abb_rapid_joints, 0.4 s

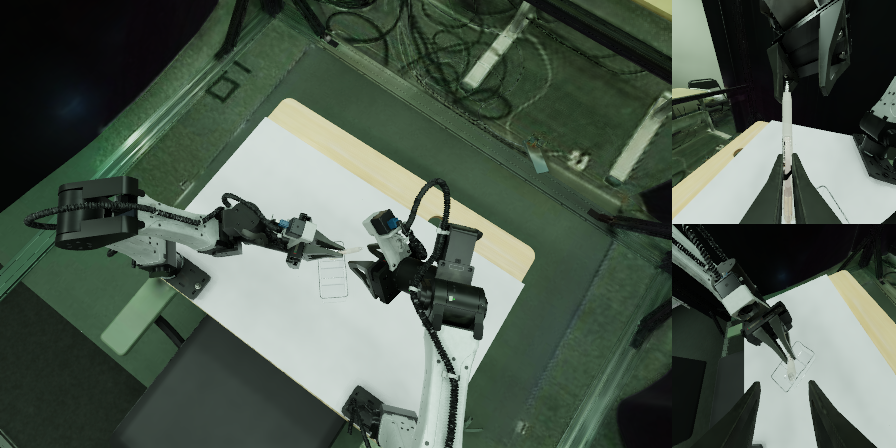R joints 22 80 79 -65 -49 -36, 225 -80 267, -4 80 -60, 93 -20 -31, 49. L joints -48 86 23 65 22 -1, 220 -27 204, 34 -94 3, -94 -34 1, 9. Camera 63 -130 996, 24 17 -96, 57 -82 0
T_ROB_R: MoveAbsJ [22.5,79.8,78.6,-64.8,-48.6,-36.2], vmax, fine, tool0;
T_ROB_R: g_MoveTo 49.0;
T_ROB_L: MoveAbsJ [-47.5,86.2,23.3,65.1,22.5,-1.3], vmax, fine, tool0;
T_ROB_L: g_MoveTo 9.4;

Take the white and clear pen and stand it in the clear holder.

T_ROB_R: MoveAbsJ [28.0,79.6,73.1,-51.3,-44.3,-26.9], vmax, fine, tool0;
T_ROB_R: g_MoveTo 47.7;
T_ROB_L: g_MoveTo 2.9;
